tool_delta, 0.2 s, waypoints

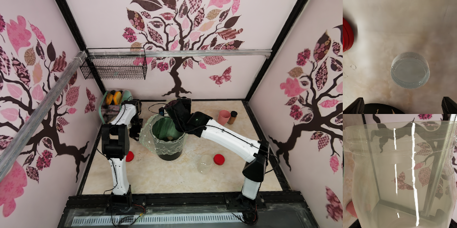R 62 541 517, 11 34 93, -1 -94 34, 74. L -218 800 509, -1 100 -9, -3 9 100, 90. Camera 881, 0 76 65, 100 0 0

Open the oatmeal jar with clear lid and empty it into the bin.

R488516533500513531460 L499502443491498500501
